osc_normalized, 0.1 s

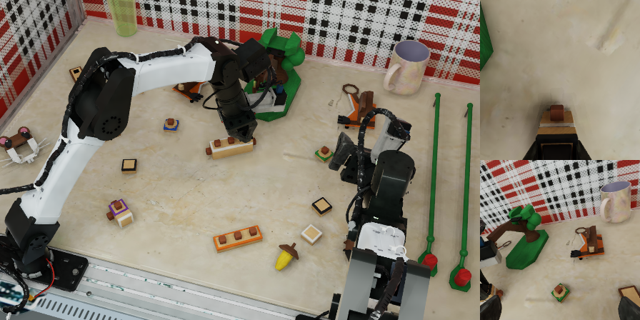R 332 -265 170, 94 27 -19, 20 -93 -32, 94. L 403 -6 50, 13 -21 -97, -85 -53 0, 30. Camera -397 -216 952, 62 17 -77, 27 -96 0

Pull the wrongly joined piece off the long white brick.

[-0.093, 0.093, 0.057, 0.146, 0.108, 0.108, -1.00, -0.050, 0.014, 0.063, -0.105, 0.028, 0.087, 1.00]
